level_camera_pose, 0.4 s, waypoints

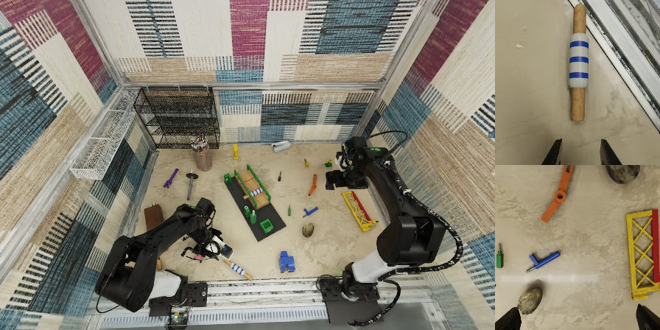R 362 700 449, 0 98 20, 100 0 3, 94. L -113 830 232, 42 86 -28, -53 -1 -85, 32. Camera 889, 0 78 63, 100 0 0
R590675362500598520600500503094 L472707308542586472447499415032

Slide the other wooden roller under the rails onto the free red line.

L475712309543587476447503415032
